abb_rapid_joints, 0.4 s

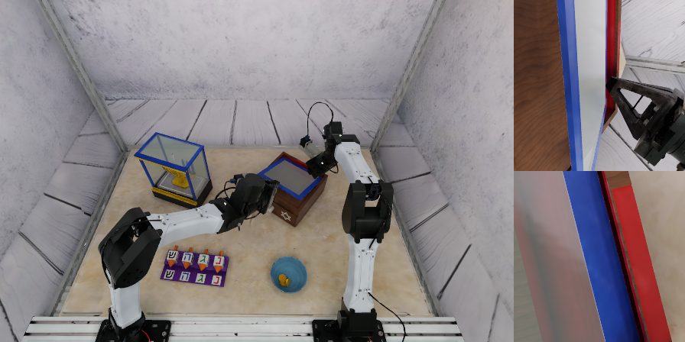R joints 1 129 117 -58 -17 -33, 515 -246 109, 32 30 -90, 61 -79 -5, 0. L joints -49 109 76 9 -10 -95, 392 -103 174, 72 -56 -41, 33 -25 91, 35. Camera -141 -46 879, 65 0 -76, 0 -100 0
T_ROB_R: MoveAbsJ [1.1,128.6,116.9,-58.5,-17.2,-33.0], vmax, fine, tool0;
T_ROB_R: g_MoveTo 0.0;
T_ROB_L: MoveAbsJ [-48.5,109.5,75.6,9.5,-10.5,-94.7], vmax, fine, tool0;
T_ROB_L: g_MoveTo 35.4;

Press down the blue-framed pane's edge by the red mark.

T_ROB_R: MoveAbsJ [1.3,126.5,111.6,-50.9,-16.8,-32.4], vmax, fine, tool0;
T_ROB_L: MoveAbsJ [-48.4,109.0,75.5,9.5,-10.0,-94.5], vmax, fine, tool0;
T_ROB_L: g_MoveTo 36.0;
